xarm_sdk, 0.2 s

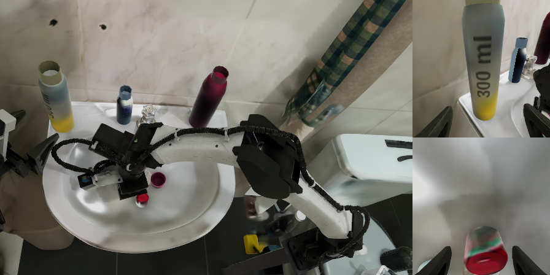R 320 98 -106, 8 14 -99, 100 1 8, 70. L 416 254 77, 60 -80 -2, -80 -60 0, 82. Camera 46 194 701, 36 -38 -85, -35 -90 26
right.set_servo_cartesian([319.8, 98.1, -105.8, 175.2, -7.9, 91.4])
right.set_gripper_position(633)
left.set_servo_cartesian([416.0, 253.8, 76.6, 170.4, -88.7, -43.4])
left.set_gripper_position(739)

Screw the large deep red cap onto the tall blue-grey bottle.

right.set_servo_cartesian([319.8, 98.1, -105.8, 175.3, -7.8, 91.4])
right.set_gripper_position(270)
left.set_gripper_position(743)
